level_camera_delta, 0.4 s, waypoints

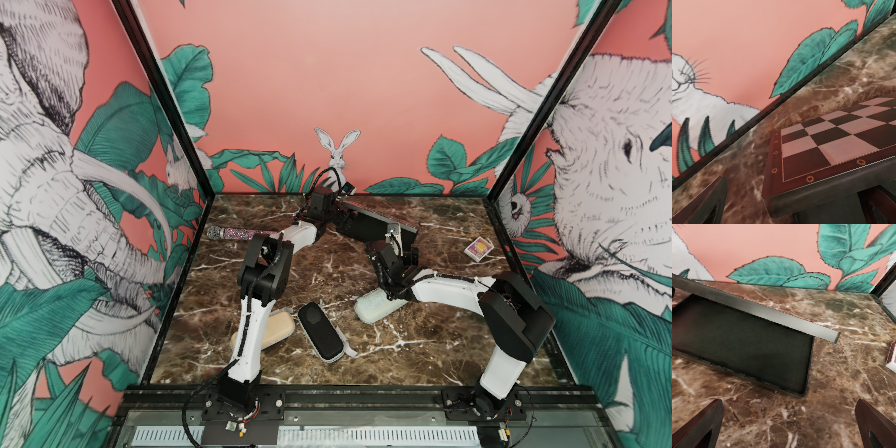R 200 765 533, 29 41 86, 95 -22 -22, 93. L 46 786 724, 51 43 75, 75 21 -63, 92. Camera 894, 1 78 63, 100 -2 0

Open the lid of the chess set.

R622506515495535510490 L500488534502495500501
